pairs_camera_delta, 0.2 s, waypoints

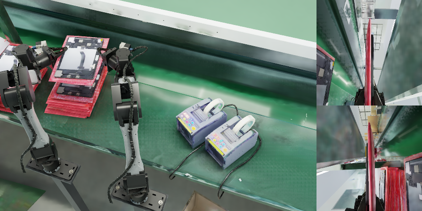R -258 -242 1405, -71 -55 43, 0 62 79, 10. L -411 -244 1406, 75 -50 43, 3 -63 -78, 10. Camera 1203, -1 -59 -81

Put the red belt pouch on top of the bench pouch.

R: position x=+5 y=-5 z=+2 rotation rx=+0.8 ry=+1.5 rz=+1.5 grip=-10 | L: position x=-1 y=-4 z=+0 rotation rx=+2.2 ry=-2.1 rz=-0.4 grip=-10
